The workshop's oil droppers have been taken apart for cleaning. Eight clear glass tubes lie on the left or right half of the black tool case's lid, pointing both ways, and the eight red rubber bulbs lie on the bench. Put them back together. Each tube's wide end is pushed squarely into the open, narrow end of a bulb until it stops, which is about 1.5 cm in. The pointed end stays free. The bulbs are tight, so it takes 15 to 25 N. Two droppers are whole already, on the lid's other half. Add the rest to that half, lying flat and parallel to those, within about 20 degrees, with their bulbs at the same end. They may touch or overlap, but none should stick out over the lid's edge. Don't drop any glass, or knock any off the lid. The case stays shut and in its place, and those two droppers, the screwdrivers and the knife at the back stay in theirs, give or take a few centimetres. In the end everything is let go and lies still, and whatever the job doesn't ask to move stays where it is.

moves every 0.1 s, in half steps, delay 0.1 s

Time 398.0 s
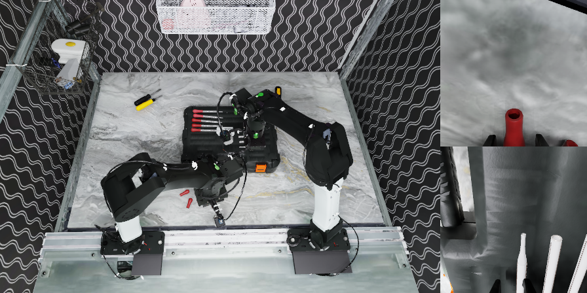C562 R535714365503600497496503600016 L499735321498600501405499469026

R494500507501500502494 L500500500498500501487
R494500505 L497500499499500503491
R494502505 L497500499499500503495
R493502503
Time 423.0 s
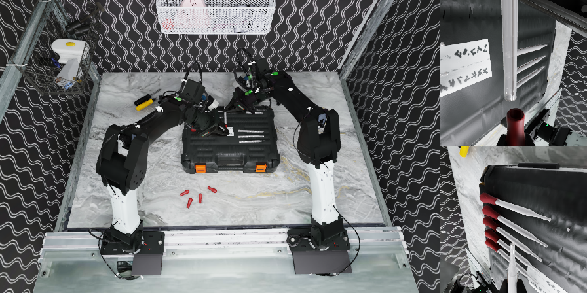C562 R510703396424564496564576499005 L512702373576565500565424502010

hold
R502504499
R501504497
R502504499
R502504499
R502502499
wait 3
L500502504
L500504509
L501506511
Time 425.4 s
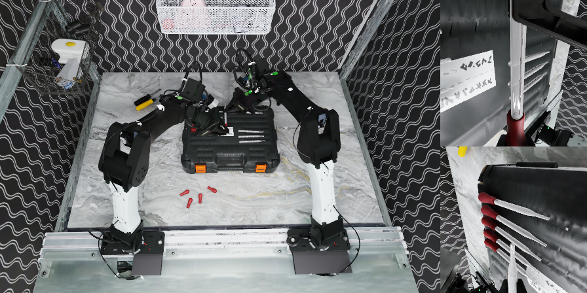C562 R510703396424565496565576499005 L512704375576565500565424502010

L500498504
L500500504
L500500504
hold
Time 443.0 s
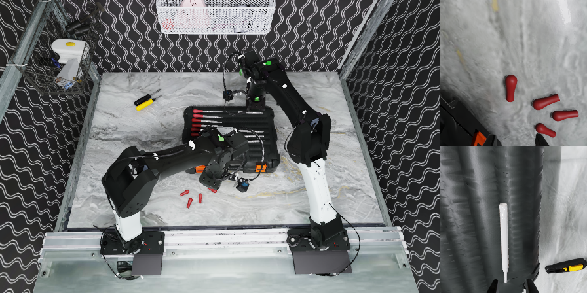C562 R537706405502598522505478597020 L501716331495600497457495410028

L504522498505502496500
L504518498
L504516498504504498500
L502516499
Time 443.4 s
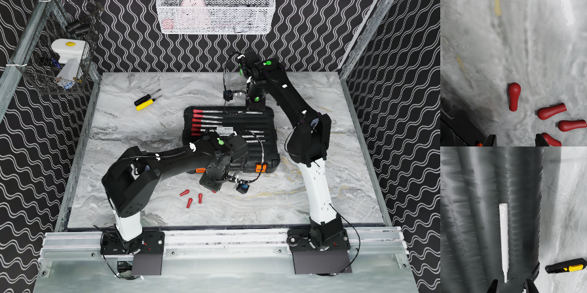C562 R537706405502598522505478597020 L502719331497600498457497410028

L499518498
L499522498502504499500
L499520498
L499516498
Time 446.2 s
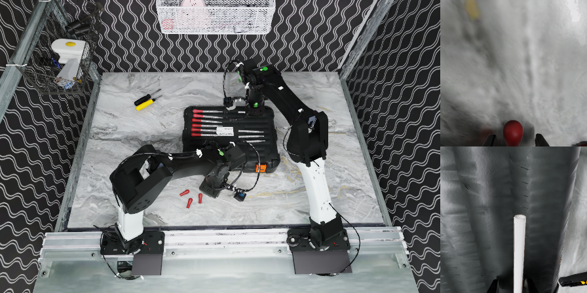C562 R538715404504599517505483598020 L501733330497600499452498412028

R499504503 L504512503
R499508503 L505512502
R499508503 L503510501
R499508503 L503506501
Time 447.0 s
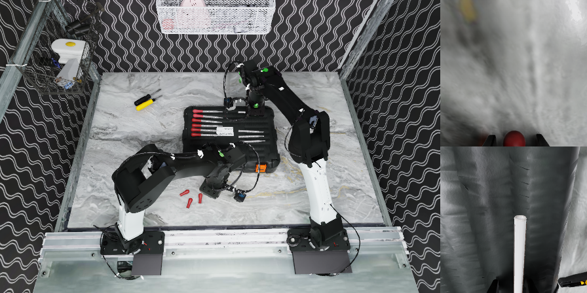C562 R538715404503598518505481598020 L502735330497600499452498412028

R499508503 L503506501
R499508503 L503506501
R499508503 L503506501
R501508502 L503506501
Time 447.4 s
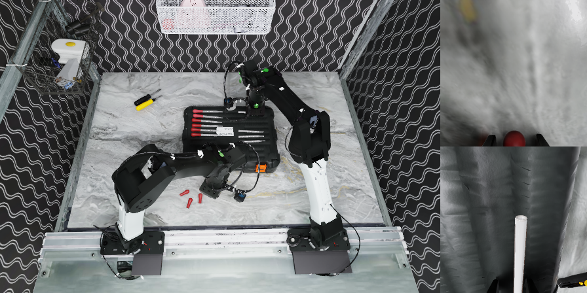C562 R538715404503598519504481598020 L502735330497600499452498412028

R501508502 L503506501
R499508503 L503506501
R499508503 L502506499
R501508502 L503506501
R501504502498502501493 L501504502499500498492
R501500502498502501493 L499500503499500498492
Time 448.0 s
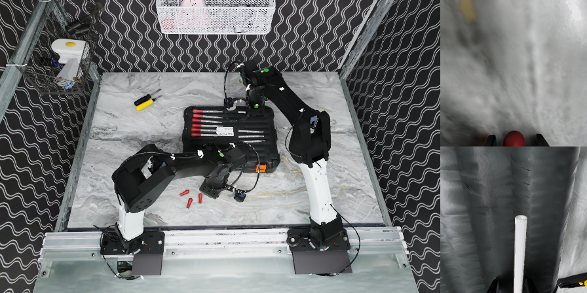C562 R538715404503598519504481598019 L502735330497600500452498412026

R499502503500502500490 L498500501499500498487
R501504502499502498494 L496500497498500501491
R503504501 L496500497498500501494
R504504498 L496500497
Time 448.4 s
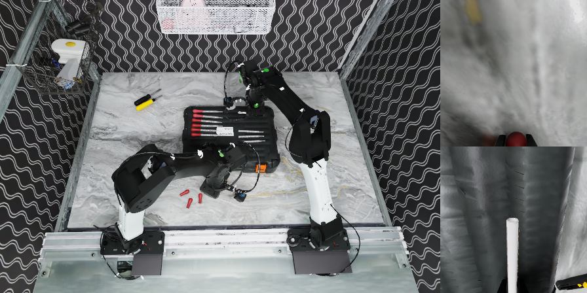C562 R538715404501598520504480598007 L502736331498600500451499413013

R505504496496502497493 L496500497498500501488
R505504496496502497493 L497500499498500501488
R505504496496502497495 L496500497498500501491
R505502496496500497495 L496500497498500501491
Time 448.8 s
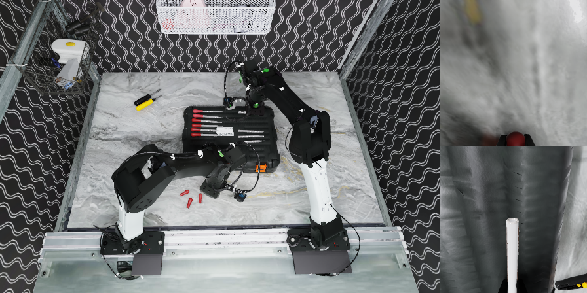C562 R538715405501598520504480598006 L502736331498600500451499413010

R505502496496500497495 L498500496498500501491
R503490496499500498495 L498484496
R503478496 L498466496
R503456496504504503495 L496446497499494498491
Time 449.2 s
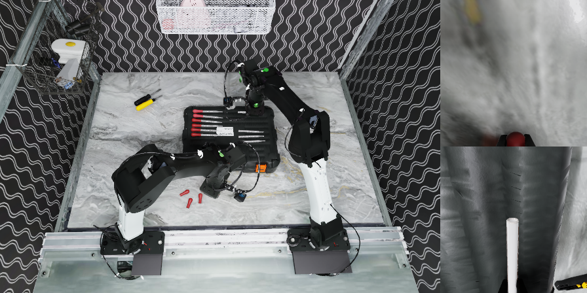C562 R538715405501598519504481598006 L502735331497600500451499413010

R502436495504506505495 L502426499499490494491
R495428485502516514495 L511406506501476484491
R486424471499524522495 L516396510502462477491
R480438457496530529495 L513398514502452475491
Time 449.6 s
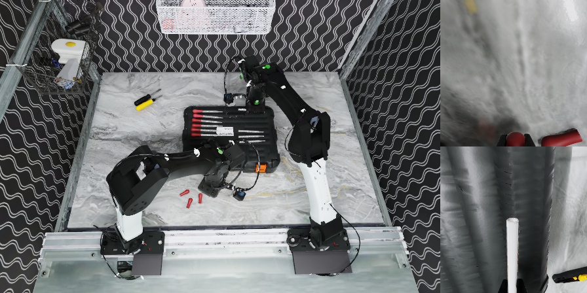C562 R537711405500598519508481598006 L501729330498600499455498411010

R474434450496534533495 L510406513499446474491
R471432447499536536495 L513414518496444473491
R468432455500536538495 L513418523494444472491
R466438461500538538495 L515424533493444470491
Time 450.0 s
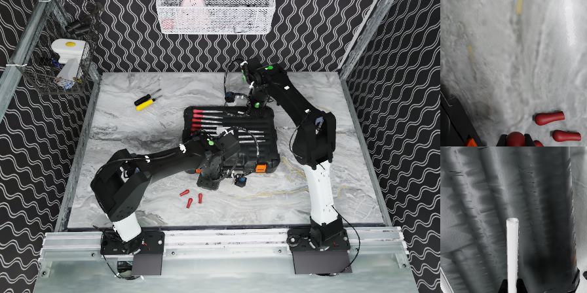C562 R537710398494599512523489597006 L501719331506600499474501404010

R460442466501536539495 L517426536493444470491
R460446466498536538495 L519432540493446470491
R460444466498536538495 L520436543492446468491
R456440468498536538495 L522440547491446467491
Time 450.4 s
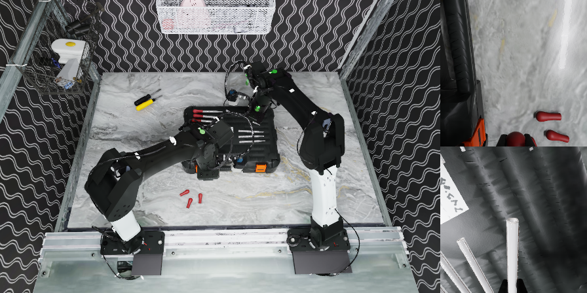C562 R534709391484598508542499591006 L500713337515599498500498400010

R458440467496536539495 L521442550491446467491
R456440468496534539495 L525444553491448467491
R458440467494534538495 L528444555491448467491
R458442467494534538495 L527450558488450466491
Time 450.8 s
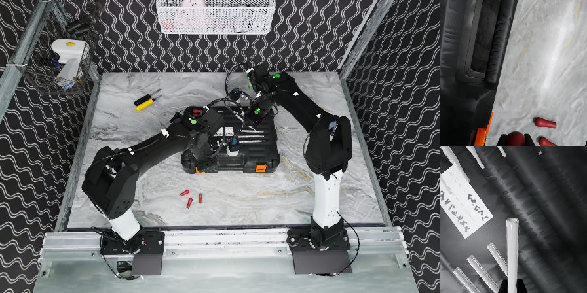C562 R531707385472596505559513580006 L500709343526596496528488405010

R457442465493532537495 L528456560487450467491
R457442465491532537495 L526462561485450467491
R458442467491532537495 L527464562485450467491
R458444467489532538495 L528462564484452466491
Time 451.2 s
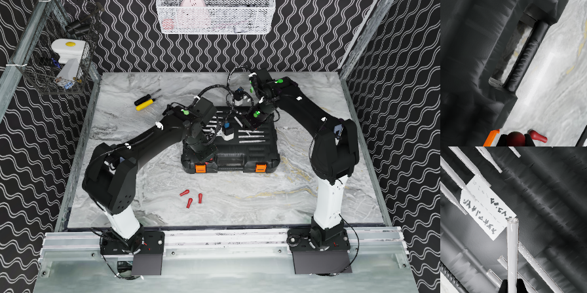C562 R528706380461592503570527566006 L500706350537593496549477416010

R460444466488532536495 L529462566482452466491
R458444462487530537495 L528462569482454466491
R457444460487530537495 L527464567480454467491
R456444454486528535495 L525464568480454467491
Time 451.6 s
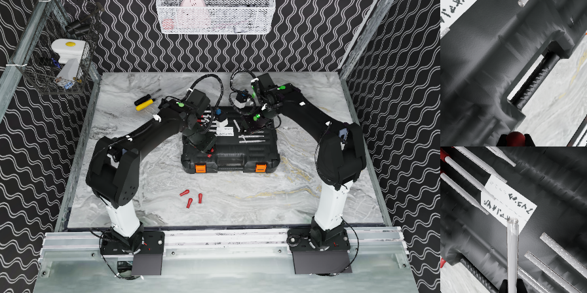C562 R524705374451587500576542549006 L501706358547588496564462434010

R457444452486528535495 L524464570480456467491
R457444452486528535495 L523462573478456466491
R458446453484528536495 L524462575478458466491
R457450456484526536495 L524464575476458467491
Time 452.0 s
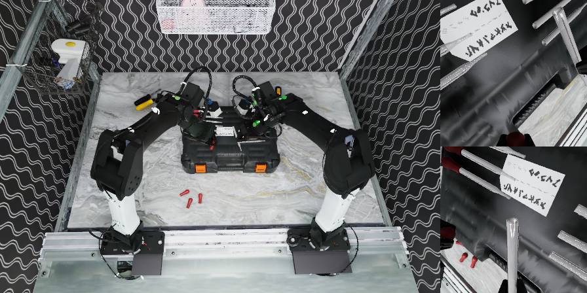C562 R521705366442582497577556531006 L502706366557582496573447456010

R455456457481526535495 L524464575476460467491
R453458456481524535495 L524466579474460468491
R450456459480524534495 L524466584473460466491
R449454471486520531495 L531472580474464468491
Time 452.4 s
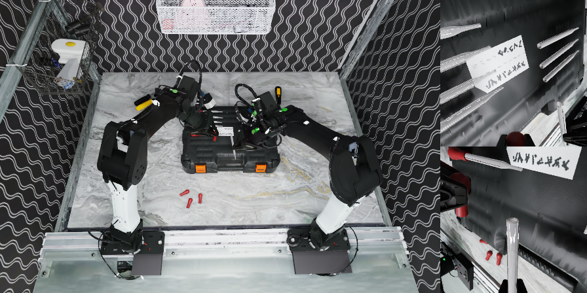C562 R517706358434575494574566510006 L503706375566575497573435481010

R451450485491516528495 L534476572477468471491
R461452496498512525495 L532476554484478476491
R472454511505506520495 L530478537493486481491
R479460521508502516495 L527478525500492487491
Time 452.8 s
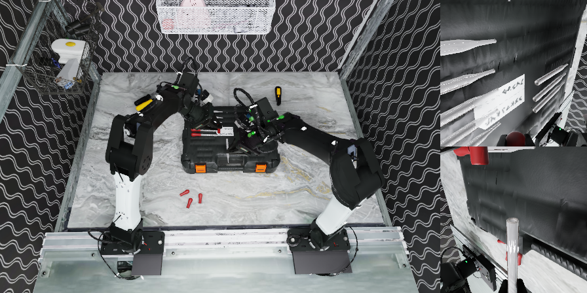C562 R512705355429570493570572497006 L506708383572569497569428500010

R483462526510500513495 L527482520506494489491
R483470526510498513495 L524482518507498490491
R486478522510498511495 L520484515507498490491
R489482519510498511495 L516486510505500491491
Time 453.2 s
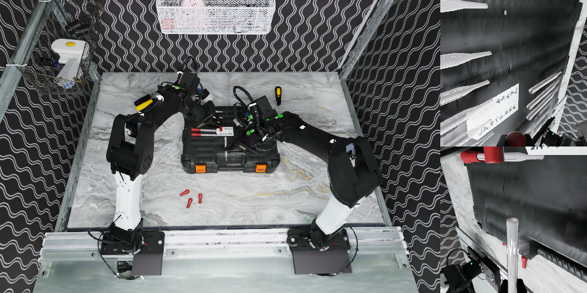C562 R511705357427568494568573496006 L507708385574567499567426504010

R489480519511498510495 L513486509505500491491
R486480518514496511495 L512486507504500494491
R486480518514496511495 L511486508504500494491
R487478515513496509495 L510486507504500494491
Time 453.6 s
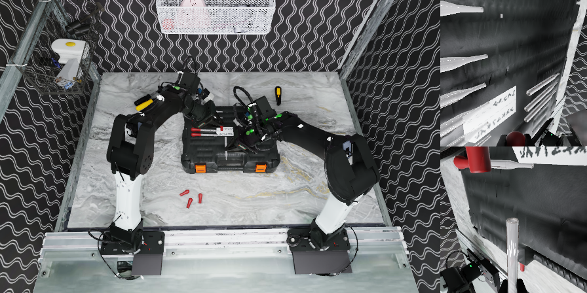C562 R511707358427568494568573495006 L508707385575566500566425504010

R488476512511496510495 L507488506504502494491
R489472510513496509495 L506492504
R489470510513496509495 L504494503
R489470510513496509495 L502496504
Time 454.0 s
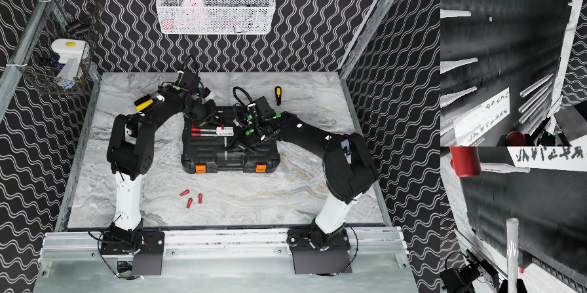C562 R511708358427568494568573494006 L509706386577564500564423503010

R489470510513496509495 L501498502
R491470509511496510495 L501498502
R492472506511498508495
R494476505507498506495
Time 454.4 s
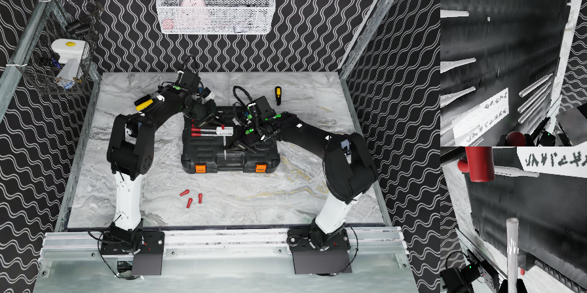C562 R510707359425566494567575497006 L509706386577564500564423503010

R497480504506500504495
R498484501
R501490497
hold
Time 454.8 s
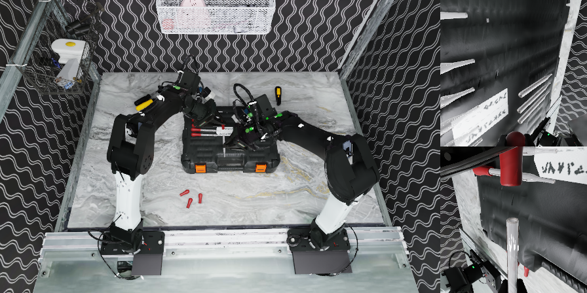C562 R509705360424565496565576500006 L509706386577564500564423503010

R501506497
R501508497
R501508497
R504508498
R504508498
R501508497
R501508497
R502508499
R503508505
R501508511
R500510513
R498510519
R496510520
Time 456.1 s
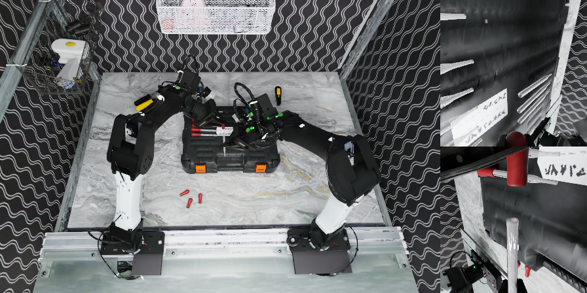C562 R509704360424564497564576500006 L510706386577564500564423502010

R494506520
R495504518
R497504517
R497506512
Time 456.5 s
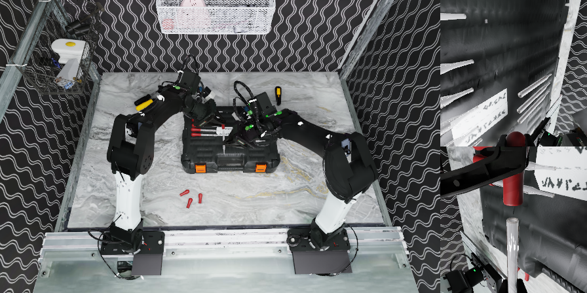C562 R509704363424565497565576500006 L510706386577564500564423502010

R498506510
R498506505
R498504505
R498506505
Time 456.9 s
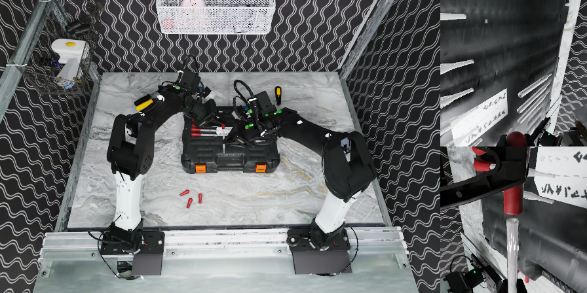C562 R509704364424565498565576500006 L510706386577564500564423502010

R498506505
R499504503
hold
hold
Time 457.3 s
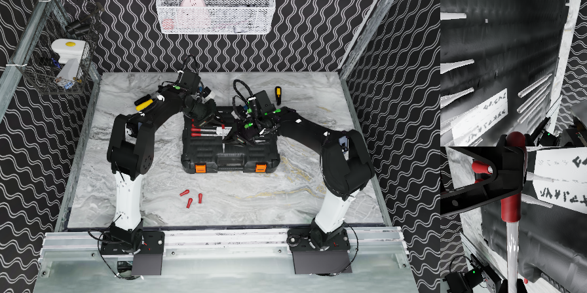C562 R509705364424565497565576500006 L510706386577564500564423503010

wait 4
R501500502
R503498501
hold
hold
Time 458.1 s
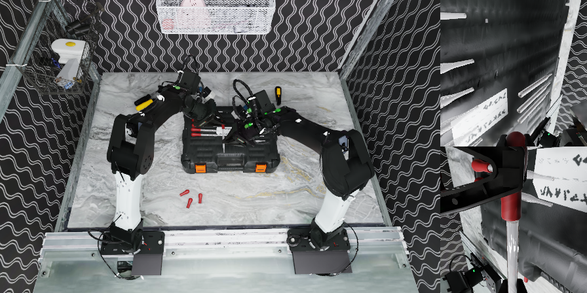C562 R509705364424565496565576500006 L510706386577564500564423503010

R499498503
R500498504
R499498507
R501500506
R500502504
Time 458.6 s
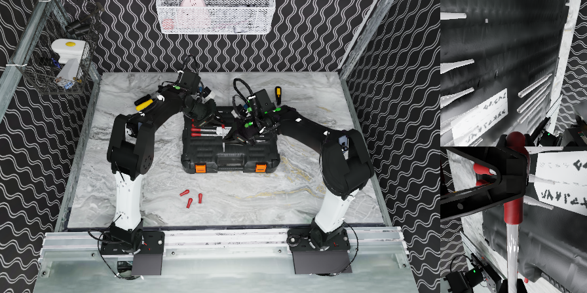C562 R509704365424565496565576500006 L510706386577564500564423503010

R502502504
hold
hold
hold
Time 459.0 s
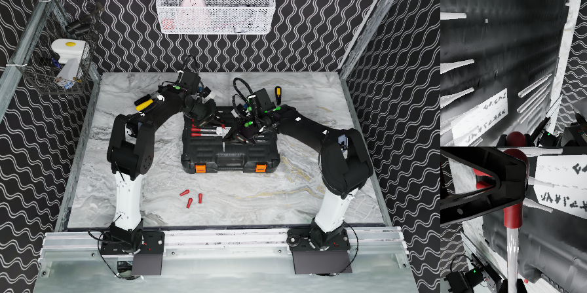C562 R509705366424565496565576500006 L510706386577564500564423503010

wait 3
R501500511 L500500496
R500500518 L499500494
R500500520 L500500491
R499500522 L500498487496500500491
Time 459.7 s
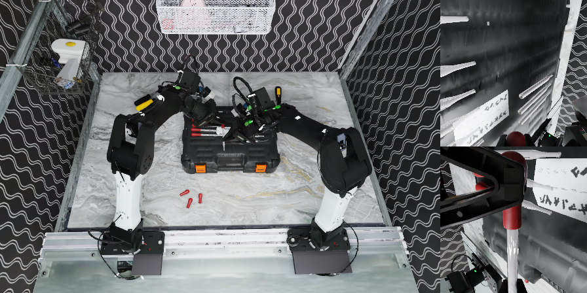C562 R509705366424565495565576499006 L509706386577564501564423502010

R500500524507500501495 L501498479493500499491
R499500527509502500495 L502498475491500500491
R501500526511502499495 L502496472490502498491
R500498524511502499495 L504496471489502496491
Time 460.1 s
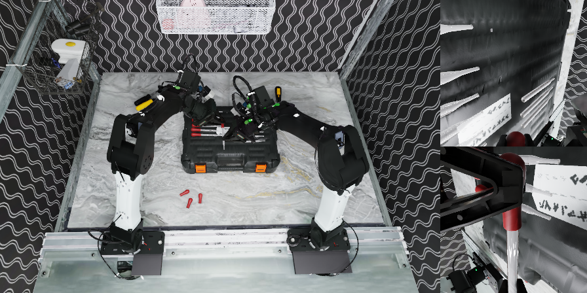C562 R509705367424564493564576498006 L509706387576565503565424501010

R500498524511502499495 L503496470489502496491
R500498524511504499495 L503496470489502496491
R500498524511504499495 L503494470489502496491
R501496526512504501495 L503494470489502496491
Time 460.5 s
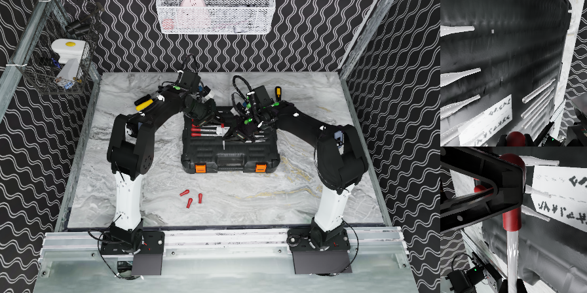C562 R509705368424565493565576499006 L509707387576565503565424501010

R498494525512504501495 L504492471489502496491
R498492525512504501495 L504490471489502496491
R499492527512504501495 L505490473490504498491
R499494527513504500495 L505490473492504497491
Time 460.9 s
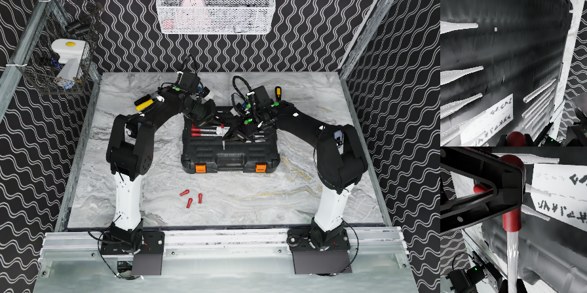C562 R508705367424564492564576498006 L509707387576565503565424502010

R500494529513504500495 L506492475492504497491
R500496529513504500495 L506492475490504498491
R500496529513504499495 L507492477490504498491
R500496529513504499495 L507494477490504498491
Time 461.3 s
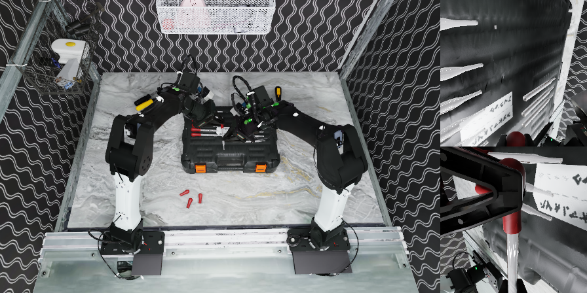C562 R508705367423564492564577499006 L509707387576565504565424503010

R500496529511506499495 L507494477492504497491
R502496528511506499495 L508494479492504497491
R502496528511506499495 L508496479492504497491
R502498528511506499495 L508496479492504497491
R502498528511506499495 L509496481492504497491
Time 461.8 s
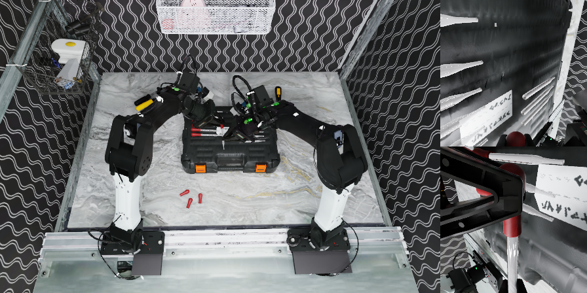C562 R508705367423564492564577499006 L508706386576565503565424503010

R501498526511506499495 L507496481492504497491
R501498526511506499495 L507496481494504496491
R501498526511506499495 L508496483494506496491
R503498525511506499495 L508496483494506496491
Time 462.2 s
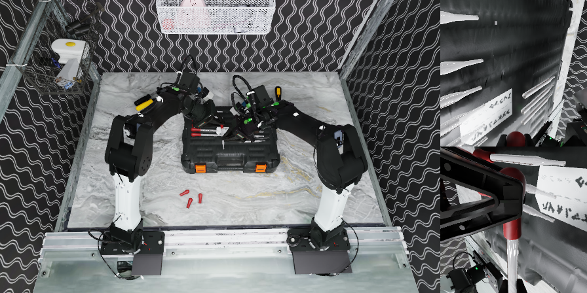C562 R508705368423564492564577500006 L508706386576565503565424504010

R503500525510506498495 L508498483494506496491
R503500525510506498495 L508496485494504496491
R503498525510506498495 L508496485494504496491
R503498525510506498495 L508496485495504498491
R503500525510506498495 L509496487496504497491
R503500525510506498495 L507498488496504497491
R503500525510506498495 L507498488496504497491
R503500525510506498495 L507498488496504497491
R502500523508506498495 L507498488496504497491
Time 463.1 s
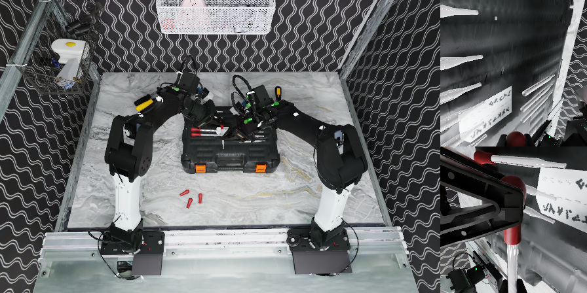C562 R508705368423564492564577500006 L508706385576565502565424504010

R502498523508504498495 L507498488496504497491
R503500521508504498495 L507498488496504497491
R503500521508504498495 L507498488496504497491
R503500521508504498495 L507498488496504497491
R503500521508504498495 L507498488496504497491
R503500521508504498495 L507498488496504497491
R503500521508504498495 L507498488496504497491
R503500521508504498495 L507498488496504497491
R503500521508504498495 L507498488496504497491
R503500521508504498495 L507498488496504497491
R502500510504504500495 L506498495499504498514
R504500498502504499495 L507498501503504496511
L507498501503504496508
R499502470488500499495 L496500533516498501500
R494502459485496501495 L475490545519494502500
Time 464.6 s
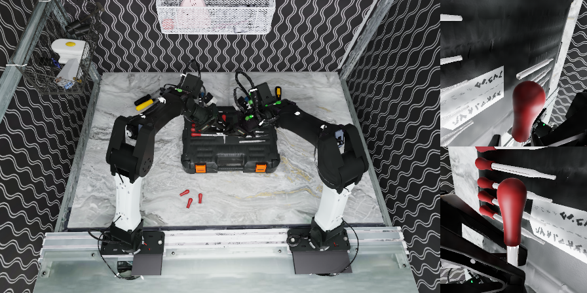C562 R509704374424565501565576503006 L511706379577563494564423507021

R493502457485496501495 L464480546519494502500
R494502459485494501495 L445466539524498504500
R494502454485494501495 L433454536530500508500
R498498459494490496495 L426458517541508516508
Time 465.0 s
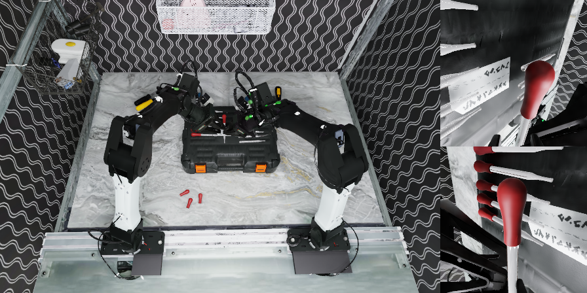C562 R509705374424565502565576502006 L508704377577563491564424510021

R498496459501484493495 L423472505551512525508
R499492465505484491495 L428494516549508525505
R502486471514480487495 L427520510551510533500
R502478475524474480495 L426534508554514541500
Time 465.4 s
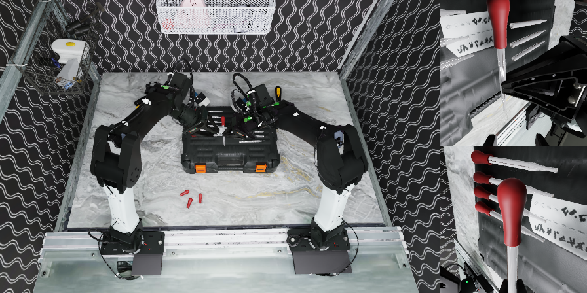C562 R509705372425567501566575505006 L502696369575565490565424498027

R499474478531468477495 L424540503559518545500
R497472479535464475495 L427532504562522548500
R501480478533464471495 L431528508562524548500
R502488477532464469495 L432532510561526549500
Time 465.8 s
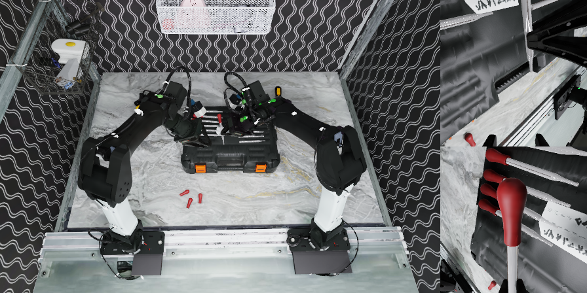C562 R507703373432574504572564527006 L495698357564576491573435478027

R502494477529462469495 L430534511559526550500
R503500479529460467495 L430534511557526551500
R504504480526460466495 L433530512555528551500
R504514480522460463495 L432526516555528551500
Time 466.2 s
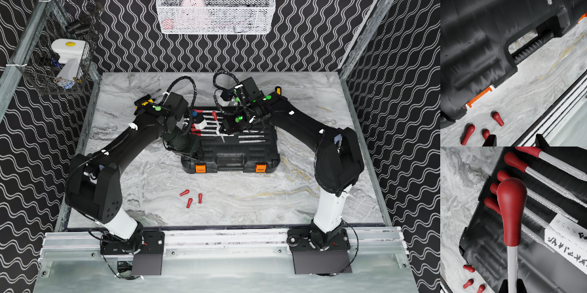C562 R506699373441580510572548550006 L489700346550586492576452456027

R503526479519460460495 L432526516552528551500
R504532476517458457495 L432526516551530551500
R507532477515458457495 L432524516548530550500
R507530477515458457496 L434524515546530551500
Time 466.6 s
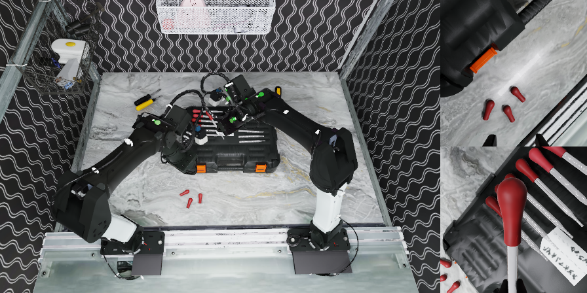C562 R504698373451586514567527569006 L483702336534594495572471437027

R508528479515458456495 L433530514545530549500
R508530479512456455495 L435534513543530550500
R507530477510456456495 L440548517543530548500
R510530475509456454495 L447560525540530548500
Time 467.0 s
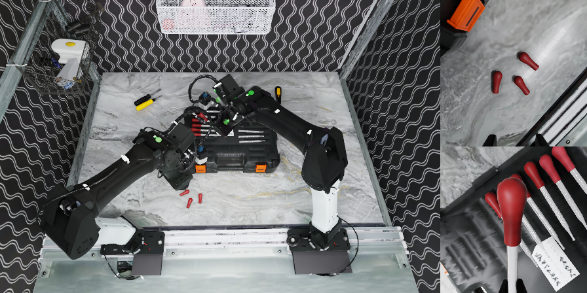C562 R502698374462591519556506583006 L476706325516599497560488421027

R512530474507456453495 L459568544540526543500
R510530475507456453495 L475564565540522534500
R515530475499466461495 L490542582541514523500
R517532474498466459495 L498534589539508517500
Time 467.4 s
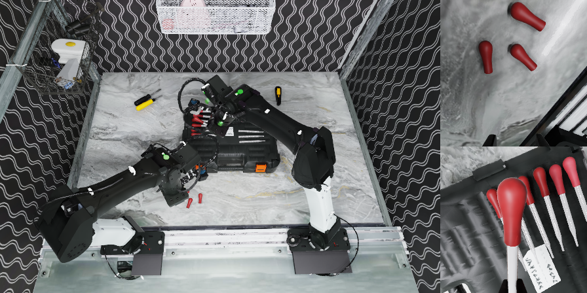C562 R500698375473594523539489591006 L470716317499600497546498411027

R517530474498464457495 L501530588537506513500
R510530475500458453495 L501524583536504512500
R509532472499456450495 L502516579534502511500
R511540471494462454495 L502506579534498506500
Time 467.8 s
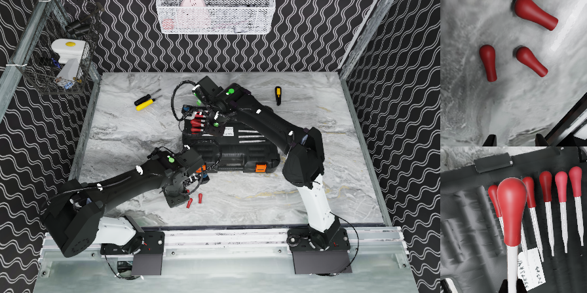C562 R498698376483595526522478595006 L469720319494600500542502409027

R516546473490470460496 L503504576532498507500
R520548473488478466495 L503504576532498507500
R520542473487484473495 L500504575532496507500
R518538472487490477496 L502502570531498505500
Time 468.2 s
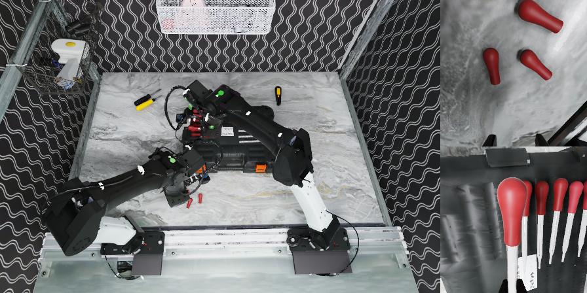C562 R497702376492596527507474596006 L469721320493600502541504409028

R517538470484492479495 L503496563528498502500
R518540472482494480495 L503494549523498502500
R516542473479494479495 L502494537518498500500
R519540469482496480496 L503494525512498501500
